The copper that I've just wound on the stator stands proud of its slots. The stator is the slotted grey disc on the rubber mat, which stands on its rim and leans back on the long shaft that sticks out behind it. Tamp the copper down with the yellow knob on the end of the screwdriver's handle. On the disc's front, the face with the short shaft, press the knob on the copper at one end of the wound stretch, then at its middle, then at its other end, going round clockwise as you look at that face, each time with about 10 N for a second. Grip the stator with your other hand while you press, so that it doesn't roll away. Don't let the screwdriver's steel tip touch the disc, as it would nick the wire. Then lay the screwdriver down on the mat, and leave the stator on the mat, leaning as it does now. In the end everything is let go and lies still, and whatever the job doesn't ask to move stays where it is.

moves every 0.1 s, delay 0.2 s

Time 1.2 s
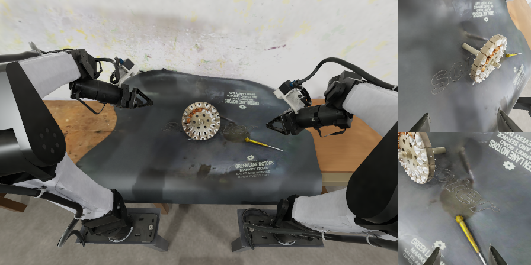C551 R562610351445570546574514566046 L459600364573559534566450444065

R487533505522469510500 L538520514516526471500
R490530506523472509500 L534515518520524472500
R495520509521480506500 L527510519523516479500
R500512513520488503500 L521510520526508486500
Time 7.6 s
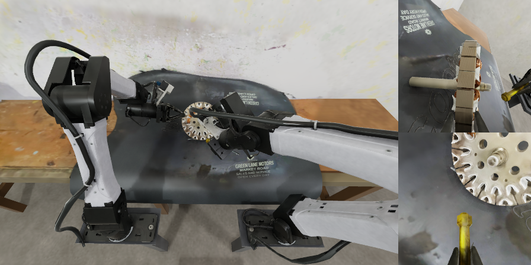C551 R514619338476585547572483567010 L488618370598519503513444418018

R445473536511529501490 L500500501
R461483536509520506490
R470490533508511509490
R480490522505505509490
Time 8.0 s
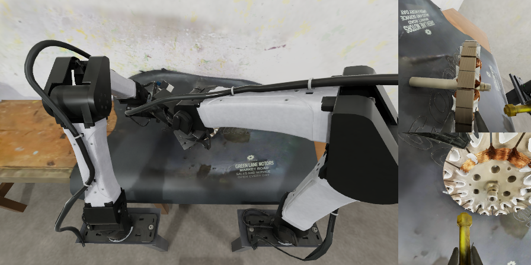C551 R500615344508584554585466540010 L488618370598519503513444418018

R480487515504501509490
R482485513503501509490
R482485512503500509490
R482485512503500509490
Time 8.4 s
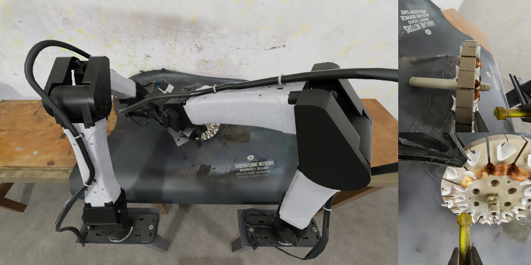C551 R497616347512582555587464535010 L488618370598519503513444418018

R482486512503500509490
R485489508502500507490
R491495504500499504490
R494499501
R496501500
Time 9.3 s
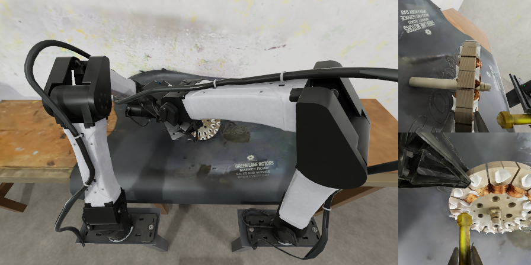C551 R493613350506581558589470533010 L488618370598519503513444418018

hold
R503504505
R505508510
R508512512
R510516509498500497490
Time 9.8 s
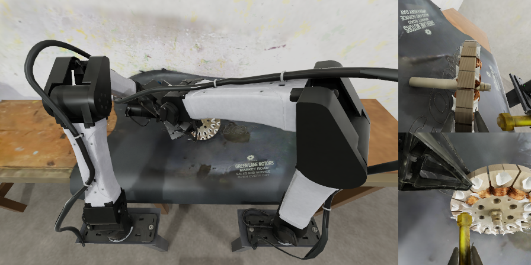C551 R492612351505581558590471533010 L488618370598519503513444418018

R509517504497499496490
R508517502497499496490
R507514499498499497490
R507512497498499497490
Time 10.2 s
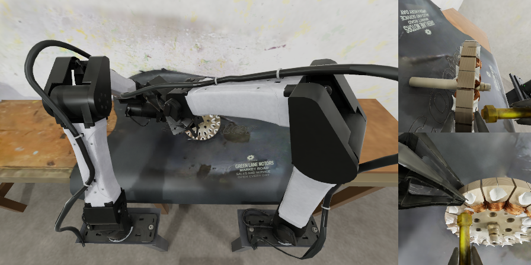C551 R493613356504580559591472532010 L488618370598519503513444418018

R508512495497499496490
R508512494497500496490
R508512494497500496490
R508512494497500497490
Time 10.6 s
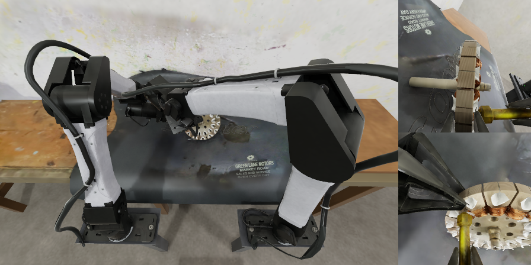C551 R492614357503580560591473533010 L488618370598519503513444418018

R508511494497500497490
R506507496498500498490
R503502499
R502501499
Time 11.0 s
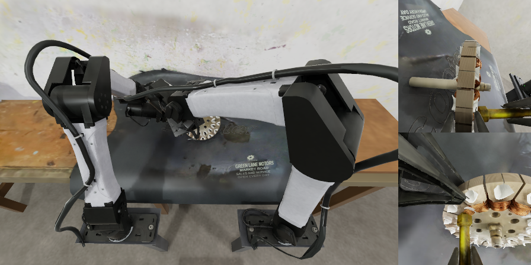C551 R494616356504581558590471533010 L488618370598519503513444418018

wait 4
R500501503
R499503507
R499505510501501500490
R499507512
R499507511
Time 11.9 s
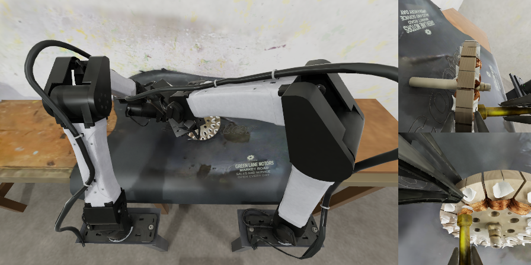C551 R495617356505582557590471533010 L488618370598519503513444418018

R499507511
R499507511
R499507511
R499507511
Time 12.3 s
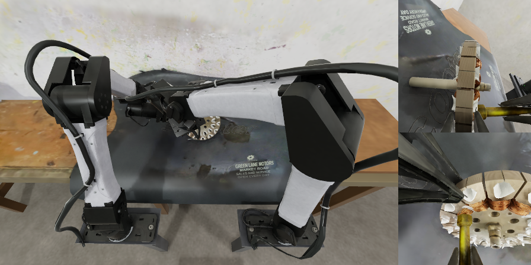C551 R495617356505582557589470534010 L488618370598519503513444418018

R499507511
R499507511
R499507511501503501490
R499507511
R499507511
R499507511
R499507511
R499507511
R499500500501501500490
R500494490
R503486491
R506477493
R506469502503501503490
R505463511505501505490
R499469517505500506490
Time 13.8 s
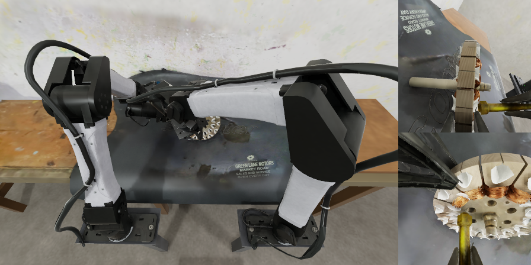C551 R498617354509584554588468535010 L488618370598519503513444418018

R496476520505500506490
R494482517505499505490
R491485516505499505490
R490485513504499505490
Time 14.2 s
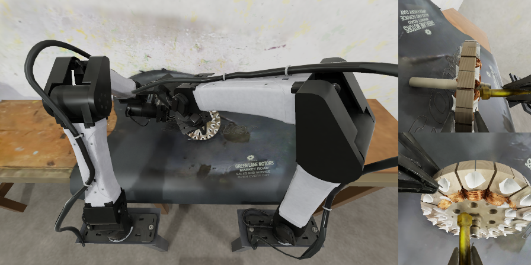C551 R501614356510583554589468533010 L488618370598519503513444418018

R490486510504499505490
R489486509504499505490
R490486508504499504490
R491487508504500504490
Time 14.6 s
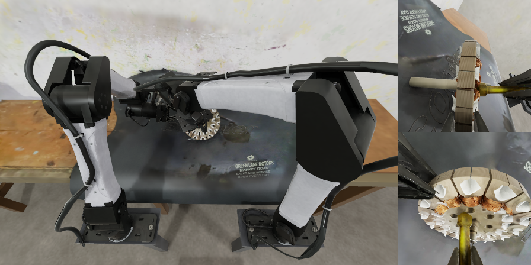C551 R501614358509583555589468534010 L488618370598519503513444418018

R491487508504500504490
R492488507503500504490
R495492504502500502490
R497496502
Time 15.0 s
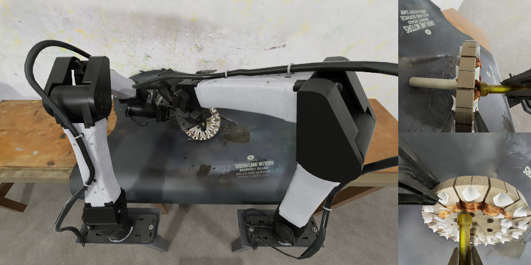C551 R499612359507582556589470534010 L488618370598519503513444418018

hold
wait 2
R499502504
R499504507
R500507510500501500490
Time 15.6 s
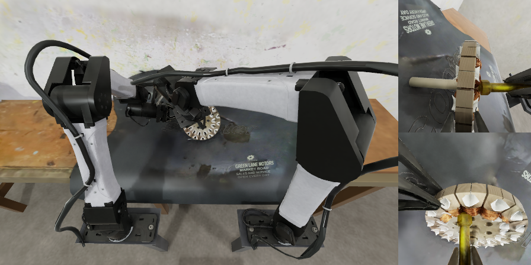C551 R498610360506582557590470533010 L488618370598519503513444418018

R502510510
R502510509
R502510508
R502510508
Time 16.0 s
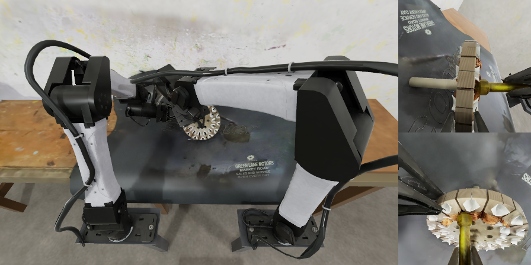C551 R498610361505581558590471533010 L488618370598519503513444418018

R502510508
R502510508
R502510508
R502510508
R502510508
R502510508
R502510508
R502510508
R502510508
R502510508
R501501499
R500493490499500499490
R507489488
R515486487
R521485491
R527487494
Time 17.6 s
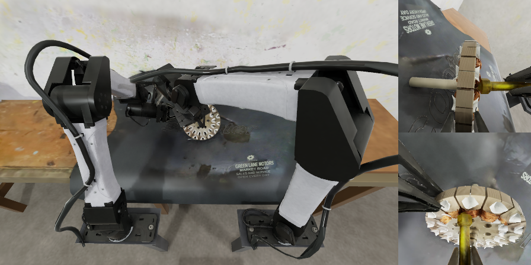C551 R499609360506582557589470534010 L488618370598519503513444418018

R525500498
R519510502497500498490
R510514502497499498490
R507515501497499498490
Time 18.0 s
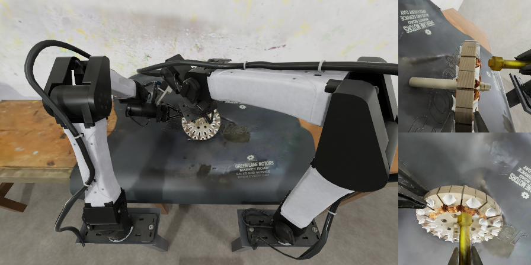C551 R503604361504580560590471532010 L488618370598519503513444418018

R507515498497499497490
R507516495496499497490
R507517494495500497490
R507517494495500497490
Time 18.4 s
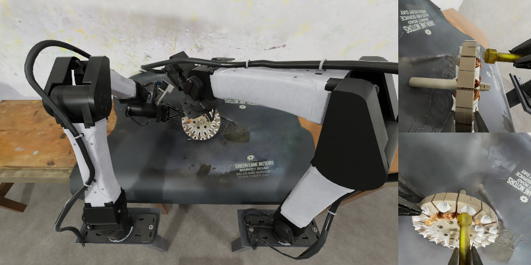C551 R504603363503579561591472532010 L488618370598519503513445418018

R507517494496500497490
R507516494496500497490
R505513495497500497490
R503507497
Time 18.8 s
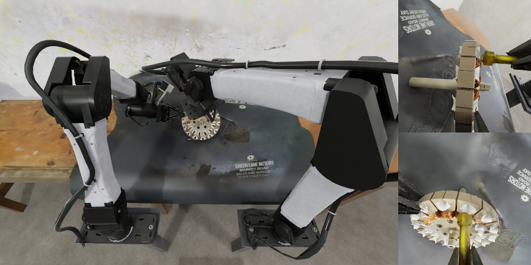C551 R505605363504580559590472533010 L488618370598519503513445418018

R502504498
R502502498
hold
hold
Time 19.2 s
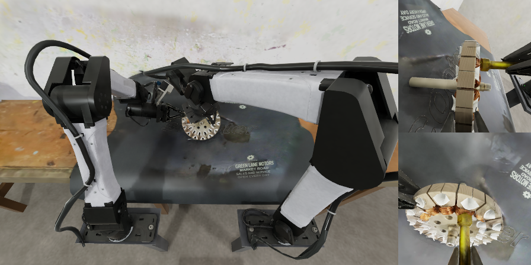C551 R505607362505581558590471533010 L488618370598519503513445418018

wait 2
R500501503
R499503507
R499505510500501500490
R498506512501502501490
R498505511
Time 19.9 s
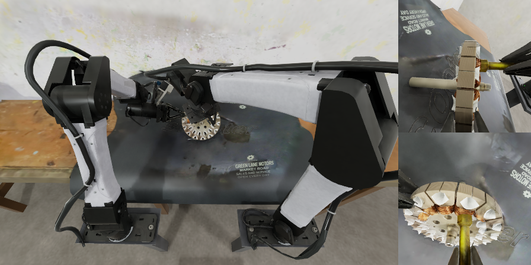C551 R506608362505582557590471533010 L488618370598519503513445418018

R498505511
R498505511
R498505511
R498505510
R498505510
R498505510
R498505510
R498505510
R498505510
R498505510
R498505510
R499505511
R498500503
R498495495
R498489487
R498483479
R506482477502502502490 L499501500500500500540
R512481478505501503490 L500501500500500500540
R528488480506494508490 L500501498499500500530
